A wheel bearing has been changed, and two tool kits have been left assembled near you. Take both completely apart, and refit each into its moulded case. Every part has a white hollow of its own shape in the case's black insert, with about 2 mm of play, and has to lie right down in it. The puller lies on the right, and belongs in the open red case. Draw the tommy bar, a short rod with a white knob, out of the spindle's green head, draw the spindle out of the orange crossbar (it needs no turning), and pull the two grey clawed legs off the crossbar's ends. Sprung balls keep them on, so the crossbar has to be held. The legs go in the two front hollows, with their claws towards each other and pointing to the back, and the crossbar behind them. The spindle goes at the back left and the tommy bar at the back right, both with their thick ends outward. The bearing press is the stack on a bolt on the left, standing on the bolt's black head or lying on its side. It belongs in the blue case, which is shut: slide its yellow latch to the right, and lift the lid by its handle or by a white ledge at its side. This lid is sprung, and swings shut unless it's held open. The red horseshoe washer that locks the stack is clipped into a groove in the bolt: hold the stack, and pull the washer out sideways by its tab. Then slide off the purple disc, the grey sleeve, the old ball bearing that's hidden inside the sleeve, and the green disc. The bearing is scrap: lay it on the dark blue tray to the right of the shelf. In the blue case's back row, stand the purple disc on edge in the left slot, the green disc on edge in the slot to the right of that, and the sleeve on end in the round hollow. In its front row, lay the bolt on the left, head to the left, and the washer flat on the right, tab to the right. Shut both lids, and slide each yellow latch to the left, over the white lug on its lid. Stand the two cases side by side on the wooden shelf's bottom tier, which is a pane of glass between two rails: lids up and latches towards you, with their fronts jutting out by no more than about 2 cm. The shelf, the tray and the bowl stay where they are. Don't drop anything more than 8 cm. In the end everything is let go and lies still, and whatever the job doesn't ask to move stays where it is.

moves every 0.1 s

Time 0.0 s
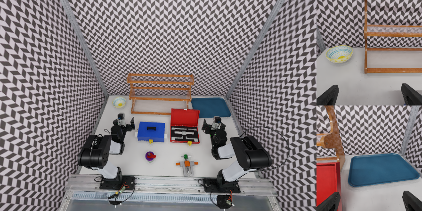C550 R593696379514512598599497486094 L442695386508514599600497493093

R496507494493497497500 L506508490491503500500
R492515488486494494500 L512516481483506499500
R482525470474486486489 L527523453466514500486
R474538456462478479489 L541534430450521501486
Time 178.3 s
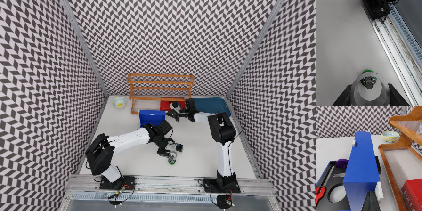C550 R513700395404525513513500599000 L522697318556578472459497409050

L496481515502491499490
L488479537503477500490
L481479556504465502490
L475487573504454502490
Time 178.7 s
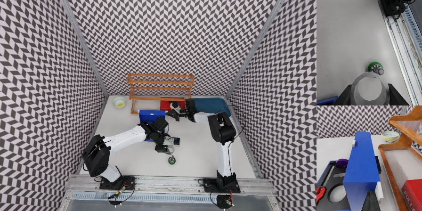C550 R513700395404525513513500599000 L518695325558579481474496404050

L473496580504449502490
L473507583504446499490
L472513583505445498490
L473519582506446495490
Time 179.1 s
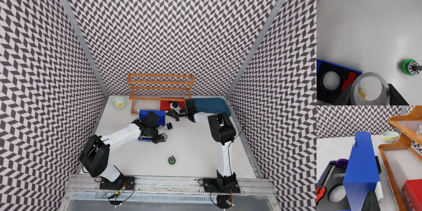C550 R513700395404525513513500599000 L508700350555582515530498405050

L475523582507448493490
L480526572508456492490
L485524562509463492490
L492516542508476494490
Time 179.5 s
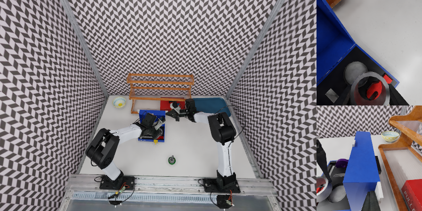C550 R513700395404525513513500599000 L501713366546581536565498424050

L496510528507485496490
L498500519507491496490
L499495515506494497490
L500493514506495498490
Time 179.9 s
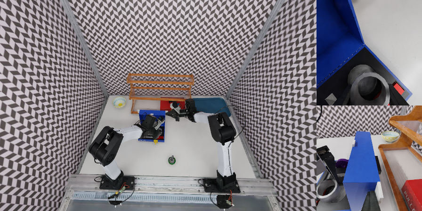C550 R513700395404525513513500599000 L500717369544580541570498428050

L500493513505496498490
L499493512505496498490
L499494511504496499490
L499495509503497499490
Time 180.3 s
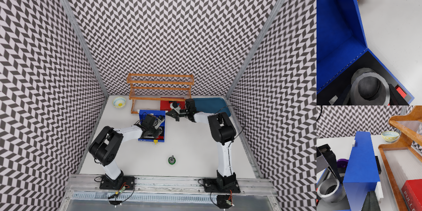C550 R513700395404525513513500599000 L500716371544578544571499430050

L499497506502498499490
L500497504
L500498502
hold
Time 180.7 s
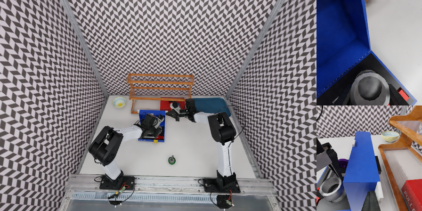C550 R513700395404525513513500599000 L500715372544577546572500431050

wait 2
L499504501501500500490
L498508503
L497509502
L497508500
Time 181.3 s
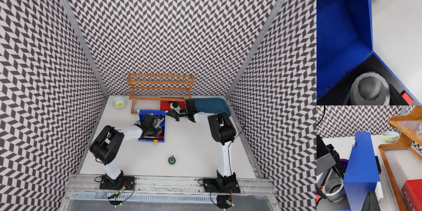C550 R513700395404525513513500599000 L499716374544577547573500432050

L499504499
hold
L500502498
L500502498
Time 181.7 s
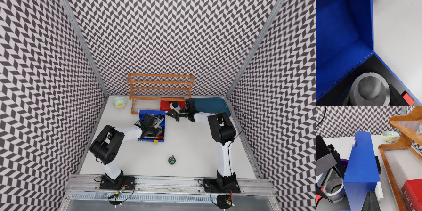C550 R513700395404525513513500599000 L499716374544576547573500432050

L499503498
L499502498
L500502498
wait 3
L501500498
L503500497
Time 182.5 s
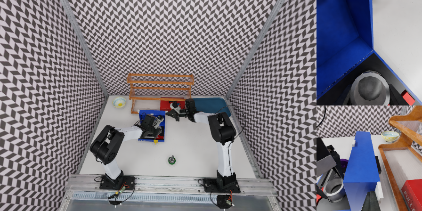C550 R513700395404525513513500599000 L499717373544577547573500432050

L503500497
L502499498
hold
hold
L502499499
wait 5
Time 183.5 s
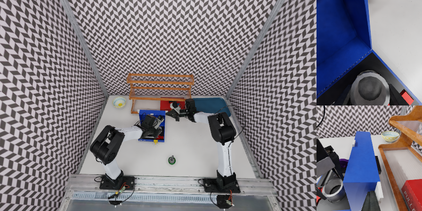C550 R513700395404525513513500599000 L500717373544577547573500431050

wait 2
L499499501
L498500501
L498502501
L498504501
L498506502
L498507502
L498506502
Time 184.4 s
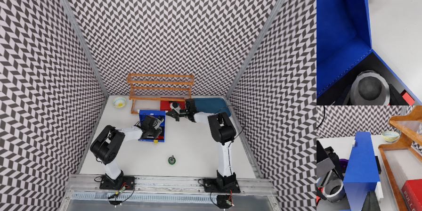C550 R513700395404525513513500599000 L500718373544576547573500431050

L498506501
L498505501
L498505501
L498505501
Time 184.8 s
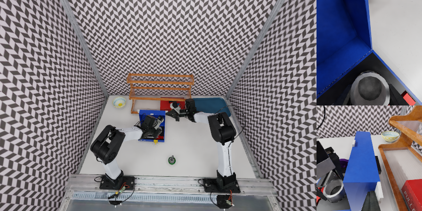C550 R513700395404525513513500599000 L500718373544576547573500431050

L498505500
L498504500
L499502500
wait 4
L499503499
L500505499
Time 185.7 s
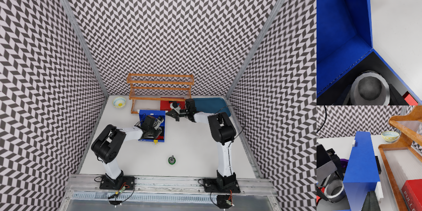C550 R513700395404525513513500599000 L499719373544576547573500431050

L500505499500499500514
L500503499499499500508
L500501500500500500505
hold
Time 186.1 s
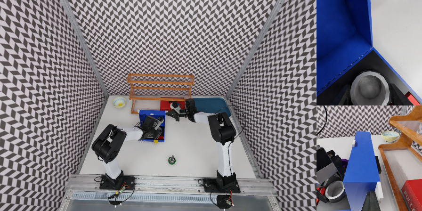C550 R513700395404525513513500599000 L499720373544577547573500431058

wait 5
L498492498
L496484496
L497476486498506502500
L498468477498511503500
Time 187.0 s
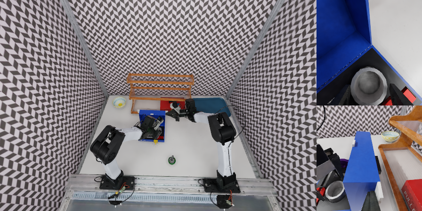C550 R513700395404525513513500599000 L498718371544578545572500430058

L507470460497528504500
L517475447497542504500
L524484435498553503500
L527489426498559501500
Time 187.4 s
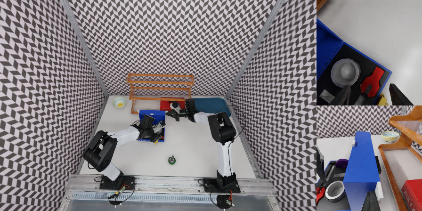C550 R513700395404525513513500599000 L501713358553581526543500410058

L529492421499561496500
L529492421500561492500
L528494425501557488500
L525499427500553485500
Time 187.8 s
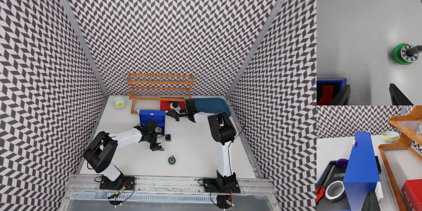C550 R513700395404525513513500599000 L509713336563578492488500401058

L518504442498539488500
L510507455496527492500
L504503471496516495500
L502499481497509496500
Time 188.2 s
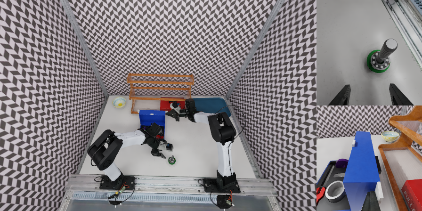C550 R513700395404525513513500599000 L513715326564573476464501407058

L500498486497506498500
L500498487497505498500
L500497488497504499500
L500497488496504499500
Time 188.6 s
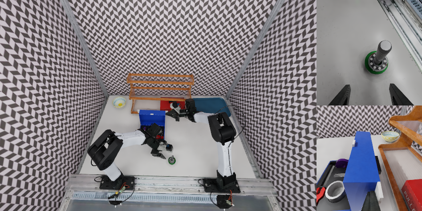C550 R513700395404525513513500599000 L513715325564572474461501408058

L499498490497503500500
L499499493497502500500
L499499496
L499499498
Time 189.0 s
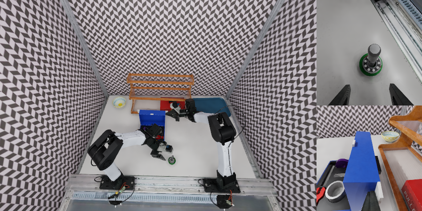C550 R513700395404525513513500599000 L513715323564571471459499409058

hold
hold
hold
L501499502
L501499502
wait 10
L506502498
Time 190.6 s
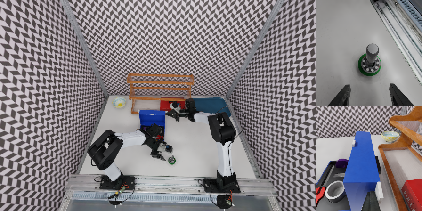C550 R513700395404525513513500599000 L512715322563571470459498409058

L512506495502500499500
L517509491
L517514490
L513518492499498503500
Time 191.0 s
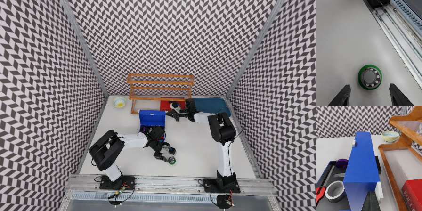C550 R513700395404525513513500599000 L518715319565570469456501410058

L510520495499497503500
L508518497499497503500
L507515497500497503500
L503513498500497503500
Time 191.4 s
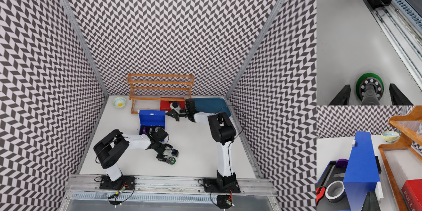C550 R513700395404525513513500599000 L522718318565570469456500410058

L500511499500497503500
L497510500500497503500
L496511500499497503500
L495511499499498503500
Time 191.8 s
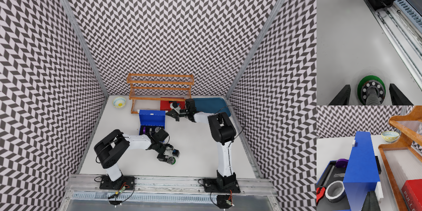C550 R513700395404525513513500599000 L523718318565569470457501410058

L495511498499498504500
L495510499499499503500
L497506500
L499503500
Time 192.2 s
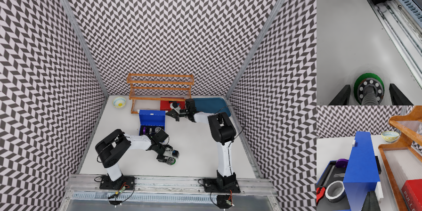C550 R513700395404525513513500599000 L522721318564571470458499409058

hold
hold
hold
hold
L499500500500500500466
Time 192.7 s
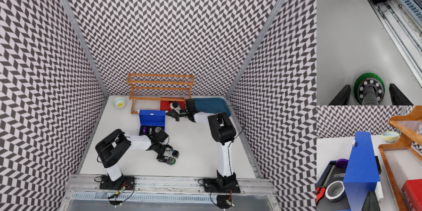C550 R513700395404525513513500599000 L522721318564571470458499409050

L499500500500500500466
L500500500500500500483
L500499500500500500490
L500499500500500500490
L500499500500500500490
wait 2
L499492499
L499485499
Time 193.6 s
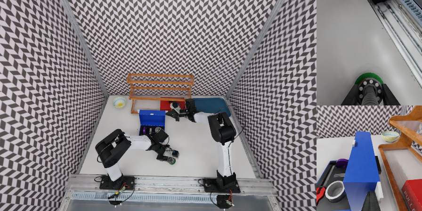C550 R513700395404525513513500599000 L521721317563571470458499409035

L498474499500500501490
L499463499
L502453501
L504450501
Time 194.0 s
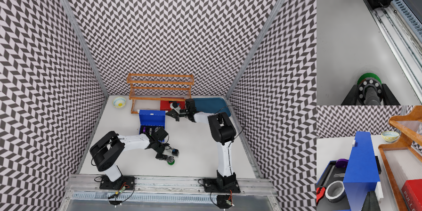C550 R513700395404525513513500599000 L520713317562572470459498409035

L503451500
L502453499
L502458500
L503462500
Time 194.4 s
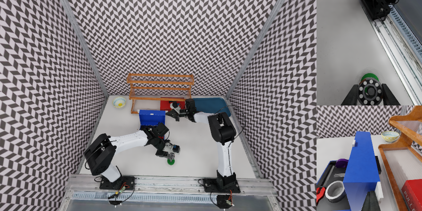C550 R513700395404525513513500599000 L521702318562572470459498409035

L503473500
L503480499
L506478504501499497490
L511473510502499496490
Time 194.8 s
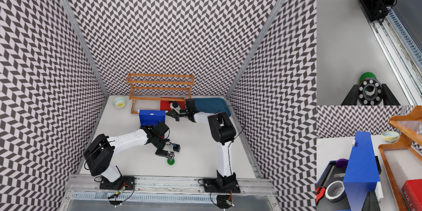C550 R513700395404525513513500599000 L520699317561573469459496409035

L520472523503497495490
L527476532503495496490
L532500540501493497490
L533519547501492498490
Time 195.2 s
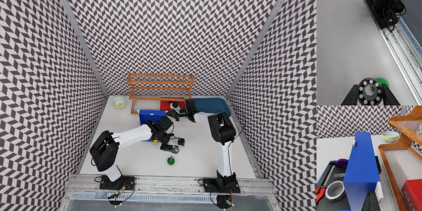C550 R513700395404525513513500599000 L527695324563572472461498408035

L532535547502492497490
L533540546504492495490
L530540540505493493490
L529540537506494493490
